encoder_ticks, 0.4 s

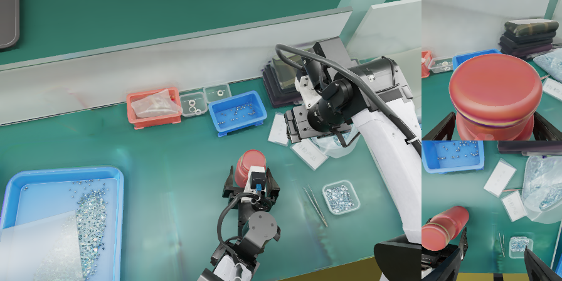R joints 7 120 129 -90 3 7, 420 -186 208, 17 -2 -98, -1 -100 2, 72. L joints -47 118 44 60 -30 -5, 392 -67 77, 94 -28 -21, -29 -96 -3, 84. Camera 192 77 810, 38 -8 -92, -21 -98 0
2128,3409,3520,1020,2080,2130,72,1511,3396,2549,2734,1711,1988,84

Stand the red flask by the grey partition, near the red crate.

2128,3409,3519,1021,2080,2130,72,1512,3411,2569,2728,1709,1976,84
